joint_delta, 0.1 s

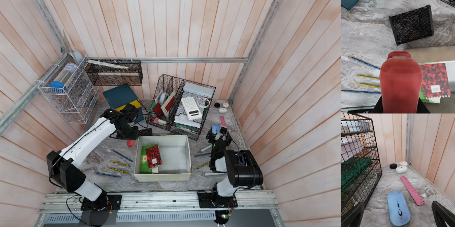R joints -2 90 11 73 19 4, 357 -371 122, 93 -35 -10, -35 -93 -5, 97. L joints -30 92 90 -77 -3 -26, 284 153 185, 18 -4 -98, -8 -100 3, 31. Camera -120 -55 886, 63 -1 -77, -2 -100 0

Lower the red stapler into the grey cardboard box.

L415498543468516599469
